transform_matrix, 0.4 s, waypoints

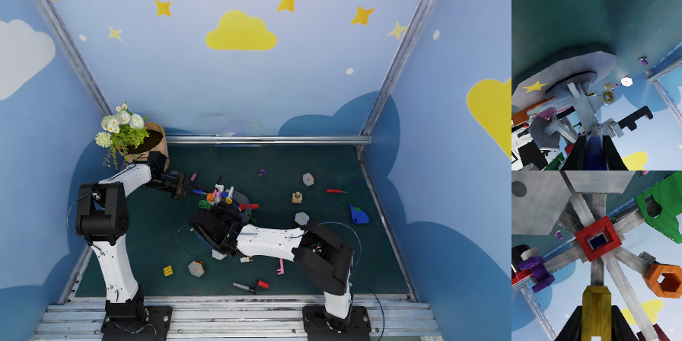R 325 39 179, 94 -3 -34, 21 84 50, 22. L 413 167 106, 9 -82 -57, 88 -20 43, 17. Camera -122 -54 889, 63 0 -77, 0 -100 0
right matrix: -0.269 0.207 0.941 0.325 0.542 0.840 -0.029 0.039 -0.796 0.502 -0.338 0.179; gripper: 0.022
left matrix: 0.461 0.883 0.090 0.413 0.542 -0.200 -0.816 0.167 -0.703 0.425 -0.570 0.106; gripper: 0.017

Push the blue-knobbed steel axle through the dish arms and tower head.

right matrix: -0.271 0.205 0.941 0.324 0.539 0.842 -0.028 0.038 -0.797 0.500 -0.338 0.179; gripper: 0.000
left matrix: 0.446 0.891 0.087 0.416 0.546 -0.194 -0.815 0.184 -0.709 0.411 -0.573 0.105; gripper: 0.000
